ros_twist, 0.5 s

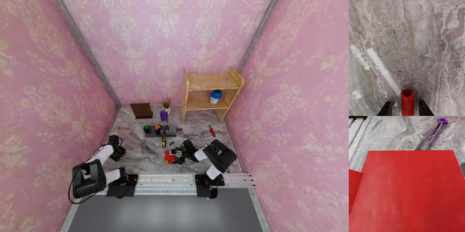R 157 -46 19, -2 83 -56, 100 1 -2, 76. L 166 379 14, 8 15 -99, 88 -47 0, 33. Camera -111 -54 898, 62 0 -79, 0 -100 0

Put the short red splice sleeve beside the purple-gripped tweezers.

right_twist: {linear: {x: 0.000, y: 0.000, z: 0.000}, angular: {x: 0.00, y: 0.00, z: 0.00}}
right_gripper: {position: 0.068}
left_twist: {linear: {x: -0.001, y: 0.000, z: -0.001}, angular: {x: 0.00, y: 0.00, z: 0.00}}
left_gripper: {position: 0.008}
